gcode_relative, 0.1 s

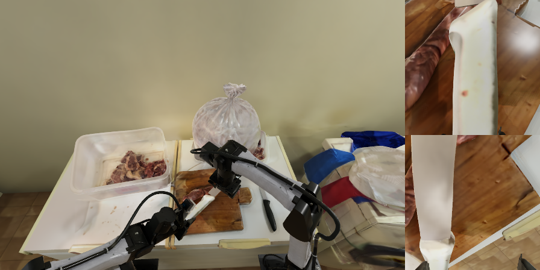R 246 -65 190, 0 1 -100, -64 -77 -1, 64. L 181 74 107, 52 -61 -61, -76 -64 0, 35. Camera -89 6 886, 68 0 -74, -3 -100 -3

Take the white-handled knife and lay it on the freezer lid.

T1 G91 G1 X0.5 Y13.5 Z-2.1 A0.1 B-0.1 C-2.0 S63.9
T2 G91 G1 X0.0 Y0.0 Z0.0 A0.0 B0.0 C0.0 S0.0
